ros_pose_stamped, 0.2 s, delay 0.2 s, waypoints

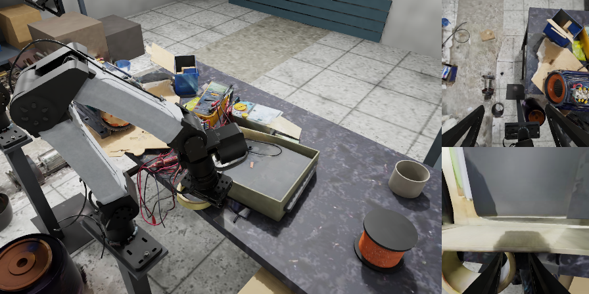R 200 -395 16, 26 1 -97, 12 -99 2, 43. L 279 341 293, 45 -2 -89, -1 -100 2, 95. Camera -205 -760 635, 59 50 -64, 64 -76 0
right_pose: {position: {x: 0.2000, y: -0.3952, z: 0.0159}, orientation: {x: 0.990, y: 0.061, z: 0.130, w: 0.002}}
right_gripper: {position: 0.0428}
left_pose: {position: {x: 0.2792, y: 0.3414, z: 0.2935}, orientation: {x: 0.973, y: -0.005, z: 0.230, w: 0.009}}
left_gripper: {position: 0.0946}

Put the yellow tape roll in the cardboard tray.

right_pose: {position: {x: 0.1989, y: -0.3914, z: 0.0153}, orientation: {x: 0.989, y: 0.063, z: 0.130, w: -0.008}}
right_gripper: {position: 0.0368}
